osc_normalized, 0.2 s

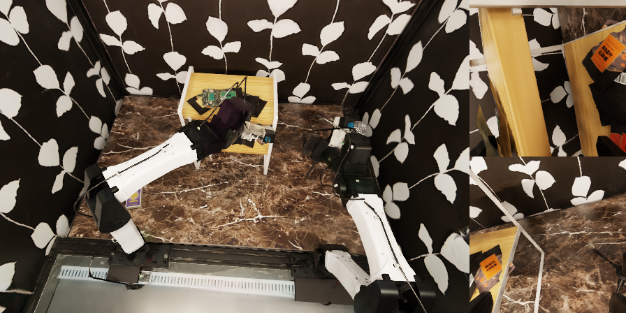R 348 -259 258, 88 23 -42, 6 -93 -37, 94. L 380 -22 313, 81 -30 -50, -46 18 -87, 79. Camera -117 -13 890, 52 2 -85, 6 -100 1

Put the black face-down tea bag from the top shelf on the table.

[0.000, 0.000, 0.000, 0.000, 0.000, 0.000, -1.00, -0.016, 0.009, -0.054, -0.005, -0.003, 0.001, -0.57]
